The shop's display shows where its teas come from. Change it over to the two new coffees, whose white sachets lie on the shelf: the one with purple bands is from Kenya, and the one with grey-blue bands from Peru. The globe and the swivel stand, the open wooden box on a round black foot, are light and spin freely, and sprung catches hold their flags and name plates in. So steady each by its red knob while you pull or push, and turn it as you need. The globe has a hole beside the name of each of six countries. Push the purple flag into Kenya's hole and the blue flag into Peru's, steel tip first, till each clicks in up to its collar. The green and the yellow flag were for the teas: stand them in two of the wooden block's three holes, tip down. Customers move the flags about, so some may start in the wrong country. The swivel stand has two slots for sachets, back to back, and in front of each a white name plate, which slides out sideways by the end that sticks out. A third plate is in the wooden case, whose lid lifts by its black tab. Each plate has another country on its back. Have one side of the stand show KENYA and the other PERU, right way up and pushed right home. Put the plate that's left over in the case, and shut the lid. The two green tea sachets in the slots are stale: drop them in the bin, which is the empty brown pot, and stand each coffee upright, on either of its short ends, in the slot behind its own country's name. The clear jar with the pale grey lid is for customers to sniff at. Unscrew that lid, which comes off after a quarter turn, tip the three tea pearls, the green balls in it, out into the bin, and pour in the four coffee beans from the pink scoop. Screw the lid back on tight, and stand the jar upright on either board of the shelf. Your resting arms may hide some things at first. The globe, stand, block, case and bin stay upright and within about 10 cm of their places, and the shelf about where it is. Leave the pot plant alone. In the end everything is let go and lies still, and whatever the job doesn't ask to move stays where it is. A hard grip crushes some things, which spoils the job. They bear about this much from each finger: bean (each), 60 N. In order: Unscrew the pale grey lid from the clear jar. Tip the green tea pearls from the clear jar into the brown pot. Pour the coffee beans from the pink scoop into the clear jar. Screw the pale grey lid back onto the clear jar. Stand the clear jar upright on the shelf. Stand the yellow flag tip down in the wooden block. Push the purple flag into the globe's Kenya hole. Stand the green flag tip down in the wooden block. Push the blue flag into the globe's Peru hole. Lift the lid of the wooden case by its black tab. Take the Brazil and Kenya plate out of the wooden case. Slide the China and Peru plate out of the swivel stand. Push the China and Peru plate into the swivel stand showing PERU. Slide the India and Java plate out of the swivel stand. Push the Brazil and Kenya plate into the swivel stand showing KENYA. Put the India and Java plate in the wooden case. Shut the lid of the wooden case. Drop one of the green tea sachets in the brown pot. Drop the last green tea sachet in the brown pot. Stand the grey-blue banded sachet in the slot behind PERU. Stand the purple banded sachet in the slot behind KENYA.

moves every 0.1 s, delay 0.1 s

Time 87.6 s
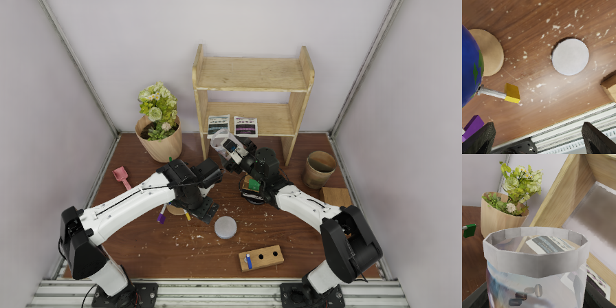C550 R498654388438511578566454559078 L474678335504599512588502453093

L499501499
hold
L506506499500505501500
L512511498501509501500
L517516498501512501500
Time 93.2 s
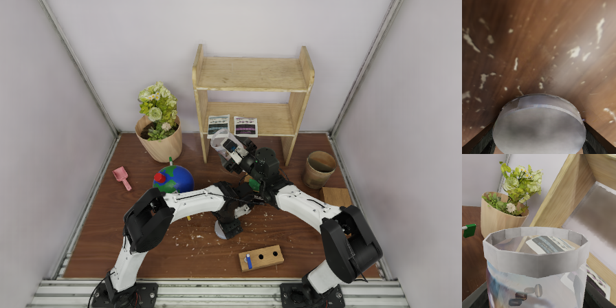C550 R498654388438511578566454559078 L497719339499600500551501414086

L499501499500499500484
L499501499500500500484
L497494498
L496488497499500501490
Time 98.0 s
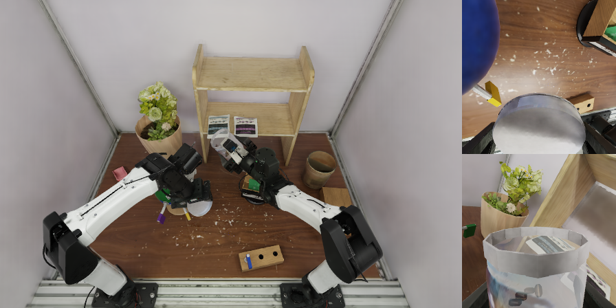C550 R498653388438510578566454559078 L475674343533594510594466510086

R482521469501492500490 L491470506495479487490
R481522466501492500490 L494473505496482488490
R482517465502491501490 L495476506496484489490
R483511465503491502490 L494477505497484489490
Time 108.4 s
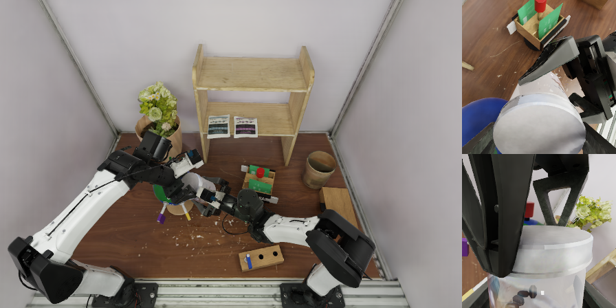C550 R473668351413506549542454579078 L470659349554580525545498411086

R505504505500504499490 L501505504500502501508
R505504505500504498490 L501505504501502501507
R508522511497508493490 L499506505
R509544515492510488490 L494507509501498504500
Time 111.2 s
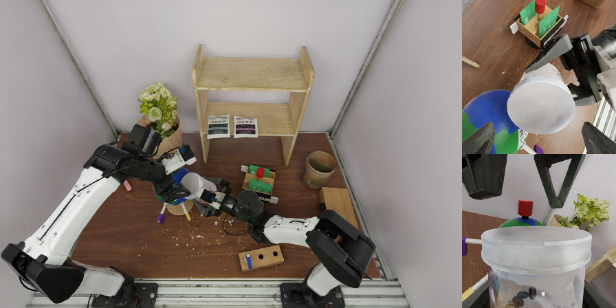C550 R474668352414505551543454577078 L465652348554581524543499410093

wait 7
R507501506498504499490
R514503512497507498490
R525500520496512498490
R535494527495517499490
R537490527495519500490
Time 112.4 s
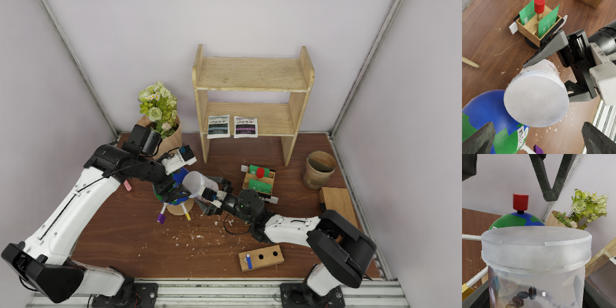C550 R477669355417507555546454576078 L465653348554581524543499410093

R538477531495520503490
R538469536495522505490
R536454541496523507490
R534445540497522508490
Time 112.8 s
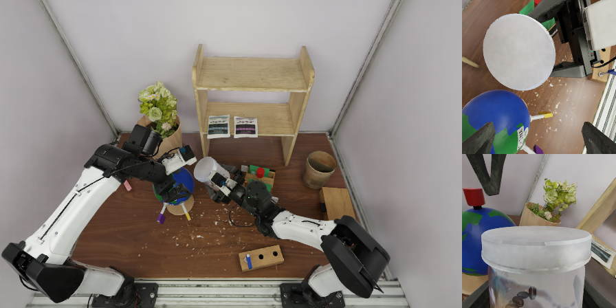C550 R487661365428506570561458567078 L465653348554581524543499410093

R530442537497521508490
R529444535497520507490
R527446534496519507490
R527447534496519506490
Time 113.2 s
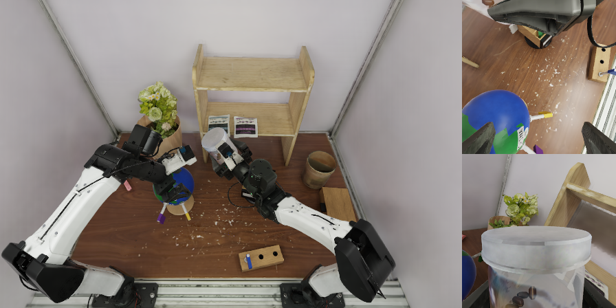C550 R494639377443498582577464553078 L465653348554581524543499410093

R526450535496519506490
R524456536495519506490
R523461538495518506490
R524462539495518506490
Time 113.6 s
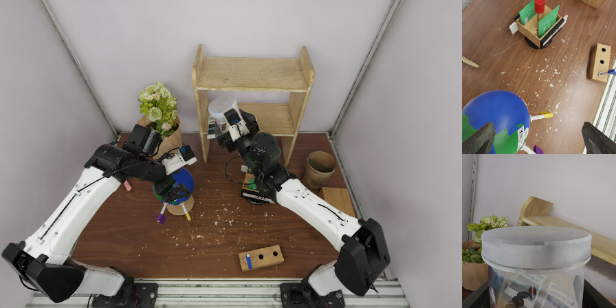C550 R500616387458489590588471538078 L465653348554581524543499410093

R526461541495518507490
R527460543496519508490
R528468549496519509490
R528477555496519510490
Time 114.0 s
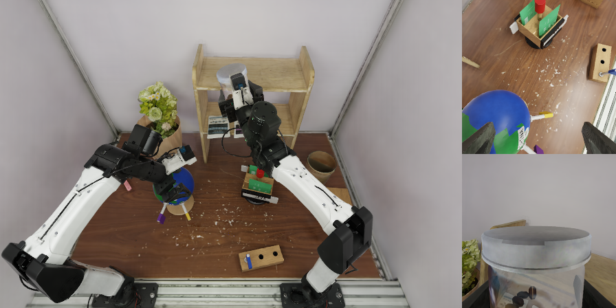C550 R506597400475483595596480522077 L465653348553581524543499410093

R526496555495516509490
R523509553494514508490
R519516547494511506490
R513514533495508504490
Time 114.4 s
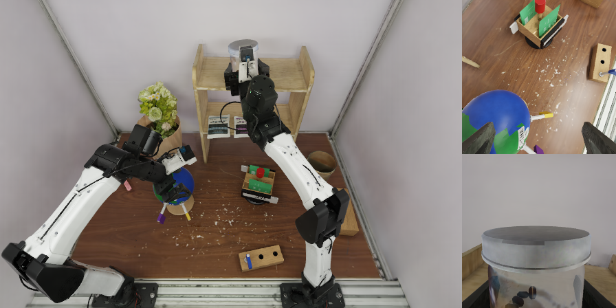C550 R513590417492480598599491507077 L465653348553581524543499410093

R512515527496506503490
R511514523497505503490
R511512523498505503490
R511514523498504502490
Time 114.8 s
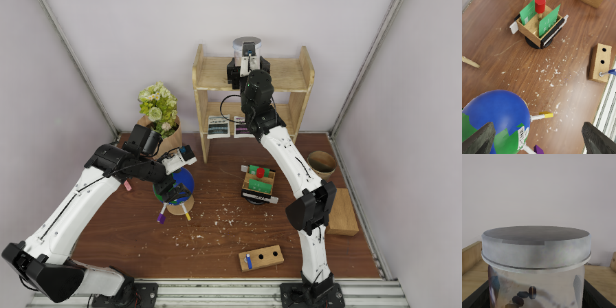C550 R516591426498480598600495501077 L465653348553581524543499410093

R509515520497504501490
R507514517497503501490
R505511511497502501490
R505512510497502500490
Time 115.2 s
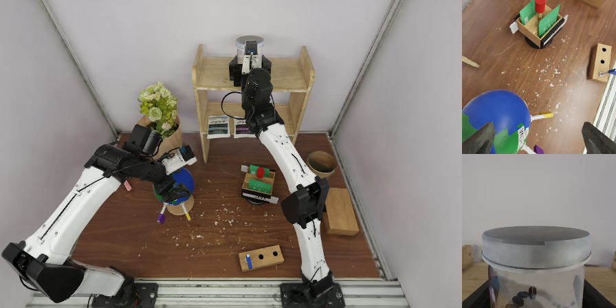C550 R518593431501479598600497498077 L465653348553581524543499410093

R505512510497502500490
R505513512498502500490
R505515513498502500490
R505514512497502499490
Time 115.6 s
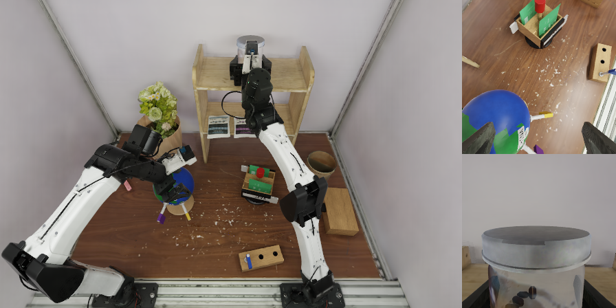C550 R518594433502479598600498498077 L465653348553581524543499410093

R504510509
R504507506
R504507504
R504508504
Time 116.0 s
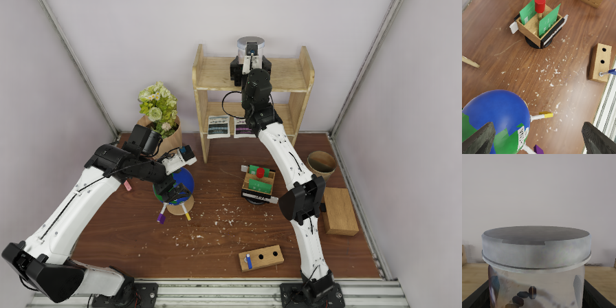C550 R519595434502479598600498497077 L465653348553581524543499410093

R504508504
R504508504
R503508504
R501507503
R500506502
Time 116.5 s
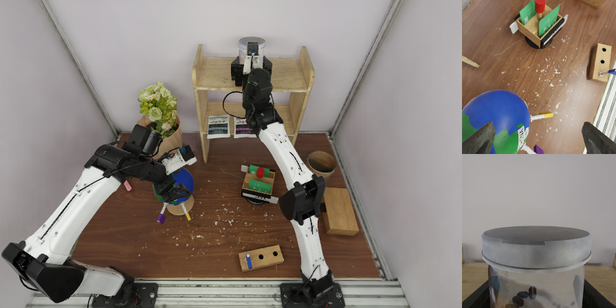C550 R519596435503480598600497497077 L465653348553581524543499410093

R499505502
R499503501
R499502501
R499502501
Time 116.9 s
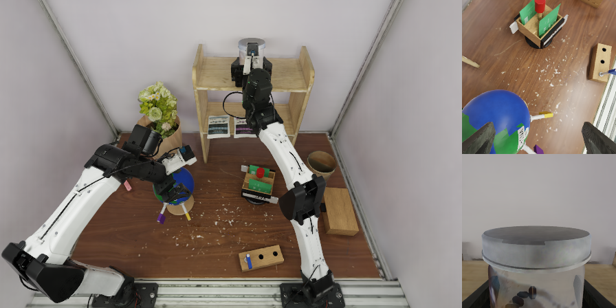C550 R519597435503481598600497496077 L465653348553581524543499410093

hold
hold
hold
hold
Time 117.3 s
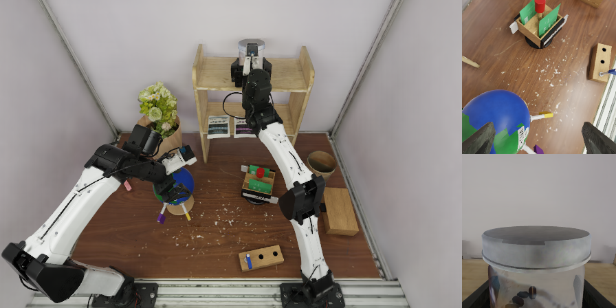C550 R519597436503481598600497496077 L465653348553581524543499410093

hold
R498497498503499501490
R496496497505499502490
R496500497505499502490
R498497494505499502490
R500497493503499501490
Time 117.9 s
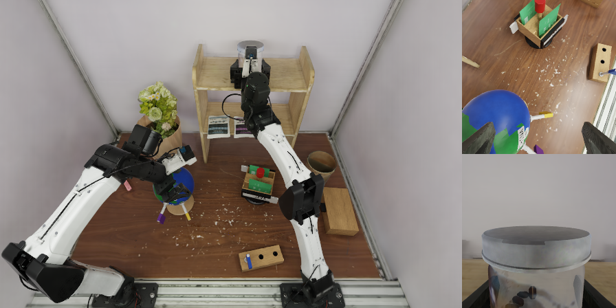C550 R519599437503479598600498496077 L465653348553581524543499410093

R500502494
R499505496498499499490
R499509497497499498490
R498510498496499498490
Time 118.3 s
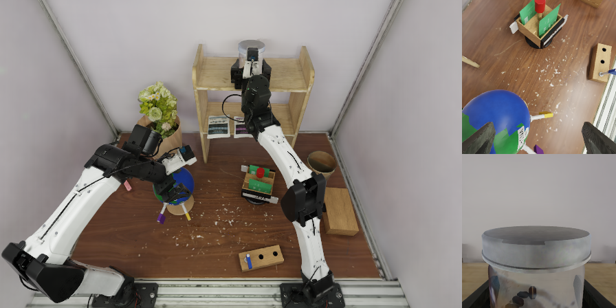C550 R519599436504475597600500496077 L465653348553581524543499410093

R498510499496499498490
R497510499495499498490
R497510500495500498490
R497510500495500498490
R498510500495500498490
R498509500496499498490
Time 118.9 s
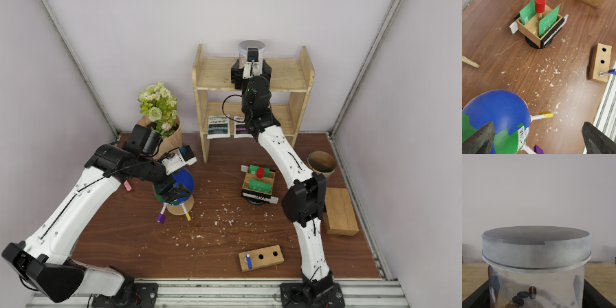C550 R519599435504475597600500496077 L465653348553581524543499410093

R499509501496499498490
R498508501497500498490
R498508502497500499490
R498507502
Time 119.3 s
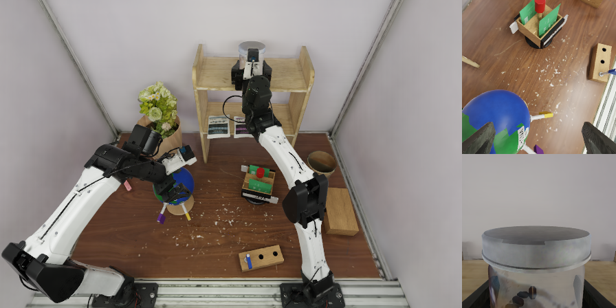C550 R520599435503477597600499496077 L465653348553581524543499410093

R499507503
R499506503
R499505502
R499505502
R499505502
R499504502
R499504502
R499504502
R499504502
R499504502
R499504502
R499504502
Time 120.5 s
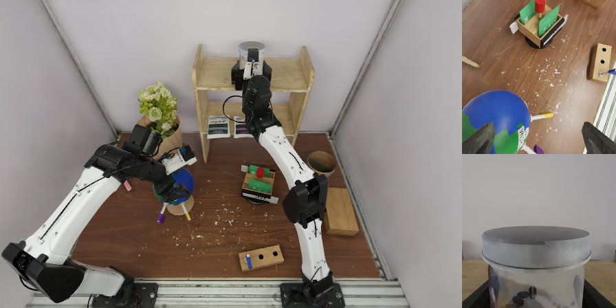C550 R520599435503477597600499496077 L465653348553581524543499410093

R499504502
R500501501 L498498499498496499500
R500499500500500500490 L495497499496493499500
R500499500500500500517 L489493499493486497500
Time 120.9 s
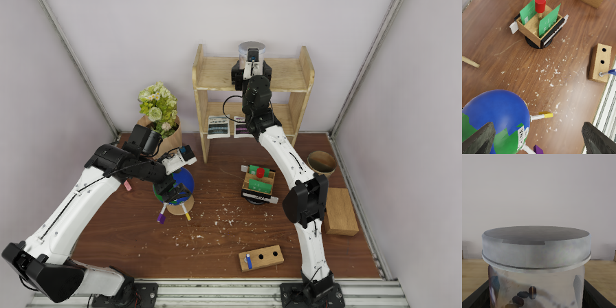C550 R520599435503478597600499496077 L465653348553581524544498410093

R500498500501500501517 L484489499491480497500
R501495493502500501514 L479485500490475496500
R502492486503501501500 L476480501490473496500
R502491471503501501500 L475480501491473496460
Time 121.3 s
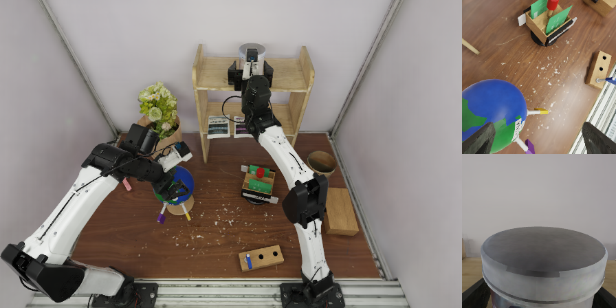C550 R519600434502479598600499497093 L462652349551582525558489419093

R503489460503502501500 L475481500492474497460
R501487464503502502500 L480486498494480498472
R498484469504501501500 L479490499493479498493
R501476472506500501500 L477491500492478499500
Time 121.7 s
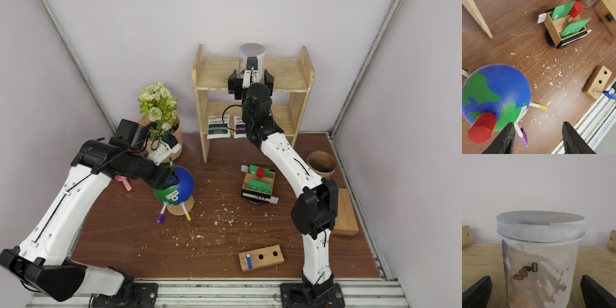C550 R518604426502484599600498497093 L456649350547583529574481435050

R504474476507500501500 L474493503491475499500
R505471480508501502500 L474495504491474500500
R506468484509501503500 L474501505490473500500
R506468485509501503500 L474505506489473501500
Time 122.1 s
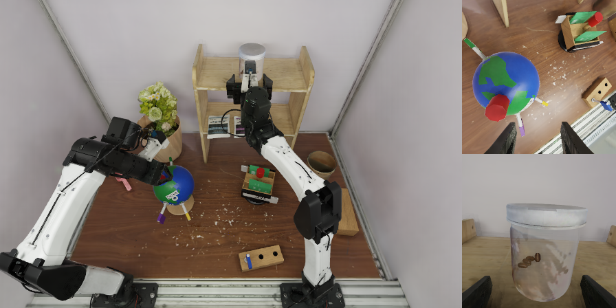C550 R518606424502486599600496498093 L450648351541585532586476455048

R506468485509501503500 L475506507489473502500
R506468485509501503500 L477505507490476502500
R506469486509500503500 L481503506492480502500
R505469487509500504500 L484503504494483501500
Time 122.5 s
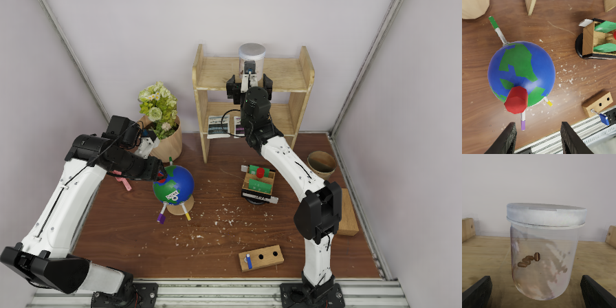C550 R518605423502486599600495497093 L444651354533589531594473478048

R504471488509500504500 L487502503495486501500
R503475491508500504500 L488502503495488501500
R502484495506499503500 L488504504495489501500
R501492499503499502500 L490502503496491501500
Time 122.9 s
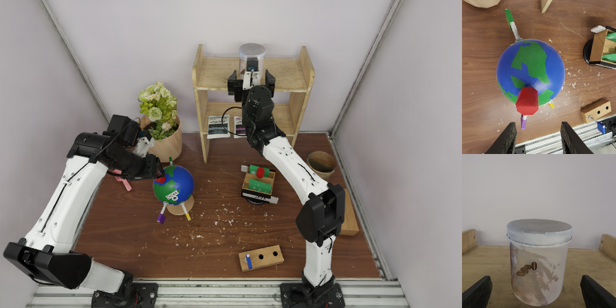C550 R519599420503480598600497496093 L442653355529591530596473491048

R500497500 L491501502498493501500
L492501502498494502500
L493500502498495502500
L493500501498496502500
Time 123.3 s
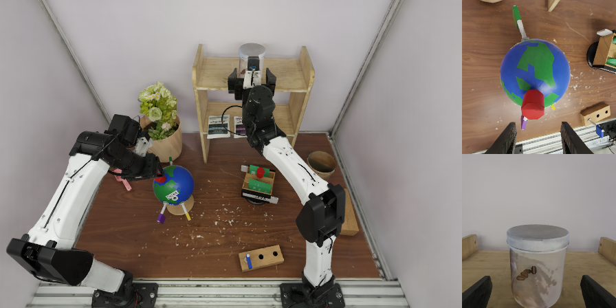C550 R519598420503478598600498496093 L441655356527592528596473497048

L494498500499497501500
L494496499
L494495499
L494495499
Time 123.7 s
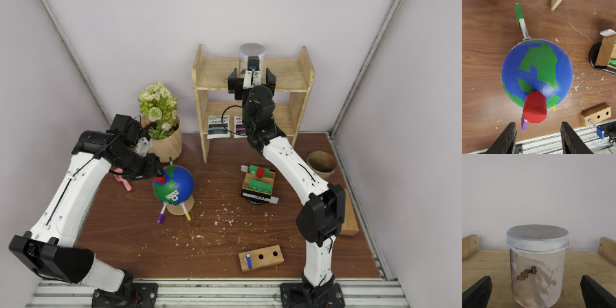C550 R519598420503478598600498496093 L440656357526593527596473498048

L496496499
L497497499
L498499499
hold
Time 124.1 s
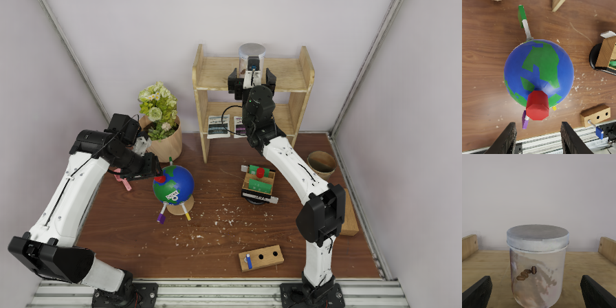C550 R519598420503478598600498496093 L439655356526593528596473500048

hold
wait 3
L504503504502501500500
L507508509504502499500
L508513511504502499500
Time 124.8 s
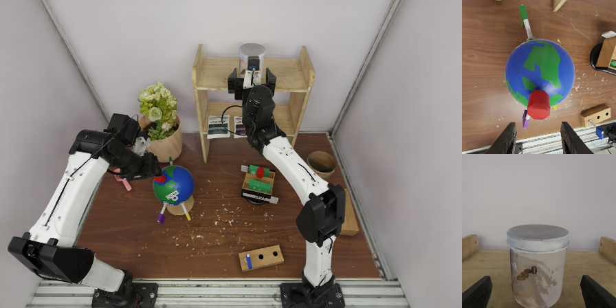C550 R519598420503479598600498496093 L439655357525593528596474500048

L507517510503502499500
L507514508503502499500
L507511507503502499500
L507506505503502499500
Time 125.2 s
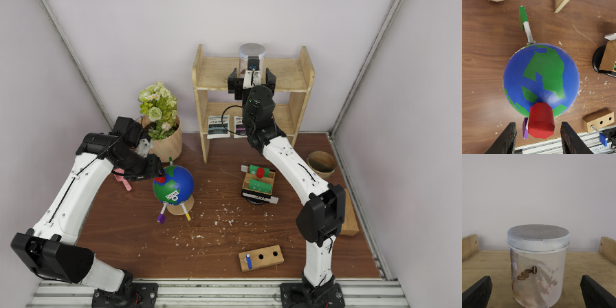C550 R519598420503479598600498497093 L440660359525592528596474500048

L506506503502502499500
L505508501
L505511499
L505511499500502500500
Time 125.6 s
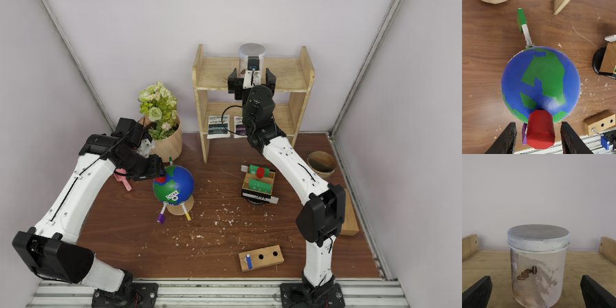C550 R519598420503479598600498497093 L440662360526592529596473499048

L505506499
L505503500
L504503499
L504503499
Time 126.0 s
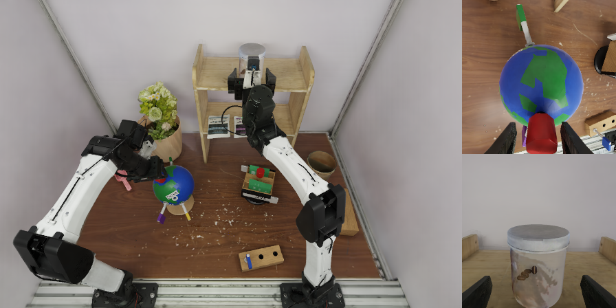C550 R519598420503479598600498497093 L441663360526592529596474499048

L503503498
L503503498
L503502499
L502500500
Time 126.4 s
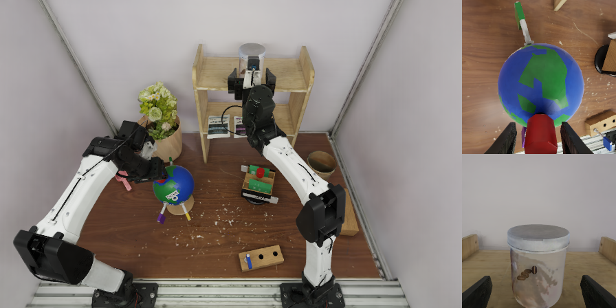C550 R519598420503479598600498497093 L441664360526592528596474498048

L501499500501501499465
L500499500500500500465
L500500499500500500481
L500500500499500500486
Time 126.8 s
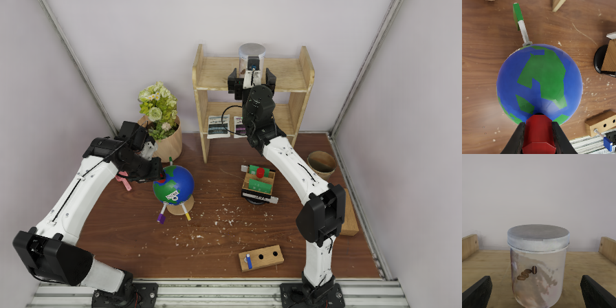C550 R519598420503479598600498497093 L442664360526592529596473497028

L500500500499500500486
L500500500499500500486
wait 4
R499502494500503503500 L500500500496489496490
R498505488499506506500 L500500500493478492490
R492512479498506510500 L501500499490468489490
R484520471497505512500 L501500499488462487490
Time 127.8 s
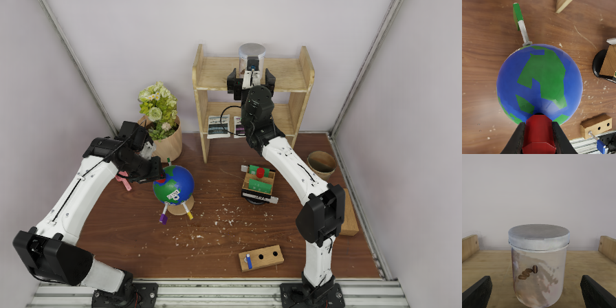C550 R518598419505479598600500495093 L442664360526592529595471508028

R483522469498504513500 L502500499488462487490
R484523473499501512500 L502500499488462487490
R485526478499498511500 L502499499488463487490
R483529481499495509500 L501499500489462487490
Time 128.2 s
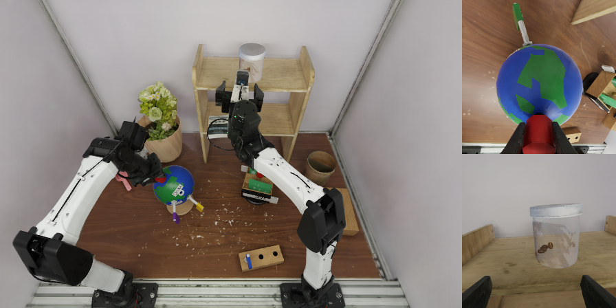C550 R509606410505484598600509496093 L441664360526592529582464543028

R487522485499496508500 L502499500491470489490
R488519488500493506500 L502499500492475491490
R490518490500491505500 L502499500493478492490
R489522491500488503500 L502499500493478492490
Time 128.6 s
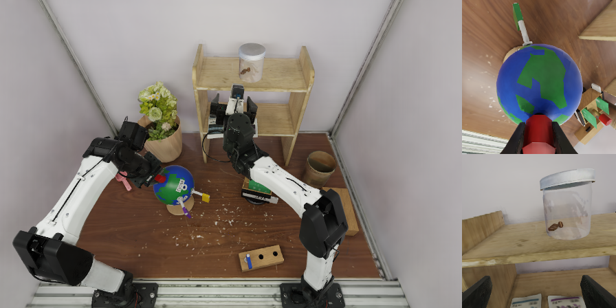C550 R504615407500487599599514501093 L441664360525592528563462568028

R486523492500485502500 L502499500494478492490
R482529491500480501460 L502499500495484493490
R480534490500476501460 L502499501497490495490
R485523491501481501460 L502499501498495497490
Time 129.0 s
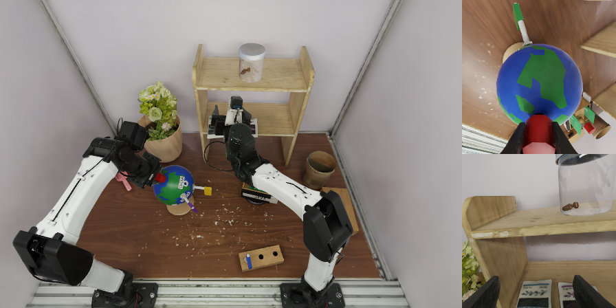C550 R499625404485490598598514516065 L441664360525593528548463580028

R487521491502480502476 L503499500499497498490
R486520489502478503484 L503499501
R486527485501474503500 L502499501
R485531484500472502500 L502499501
